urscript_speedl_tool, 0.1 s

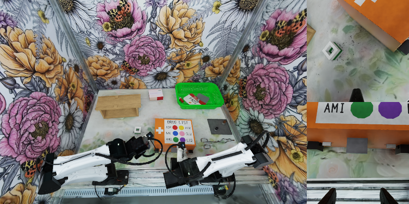R 136 745 213, -4 82 57, 100 5 1, 57. L -77 733 302, 19 79 58, 63 35 -69, 0. Camera 881, 0 76 65, 100 0 0

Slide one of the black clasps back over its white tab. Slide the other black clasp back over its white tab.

speedl(in_tool([-0.026, 0.111, 0.041, 0.16, -0.13, -0.41]), a=5) # right
rq_move(99) # right
speedl(in_tool([0.024, 0.137, 0.026, -0.03, 0.10, 0.45]), a=5) # left
rq_move(255) # left
